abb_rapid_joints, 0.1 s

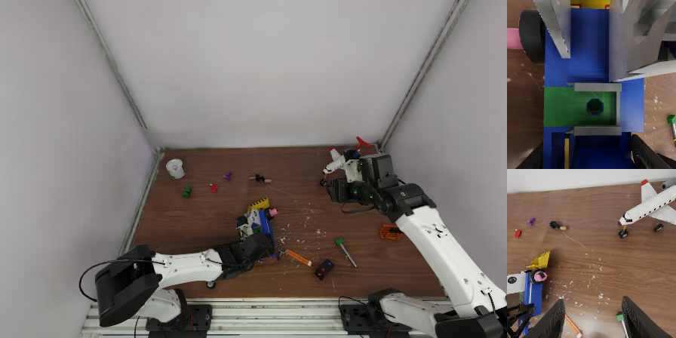R joints 15 69 72 -50 -5 12, 318 -202 255, 62 26 -74, 15 -97 -21, 59. L joints -61 81 34 -2 -21 -70, 221 40 62, 60 -36 -72, 11 -85 52, 72. Camera -110 37 879, 64 3 -77, 1 -100 -4
T_ROB_R: MoveAbsJ [15.1,68.8,71.9,-49.6,-4.7,12.5], vmax, fine, tool0;
T_ROB_R: g_MoveTo 59.4;
T_ROB_L: MoveAbsJ [-61.0,80.5,33.8,-2.5,-20.8,-69.6], vmax, fine, tool0;
T_ROB_L: g_MoveTo 72.1;

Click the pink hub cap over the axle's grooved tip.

T_ROB_R: MoveAbsJ [7.5,74.8,85.4,-75.8,0.6,6.4], vmax, fine, tool0;
T_ROB_R: g_MoveTo 59.6;
T_ROB_L: MoveAbsJ [-65.5,87.7,45.2,-24.2,-26.9,-66.1], vmax, fine, tool0;
T_ROB_L: g_MoveTo 61.8;
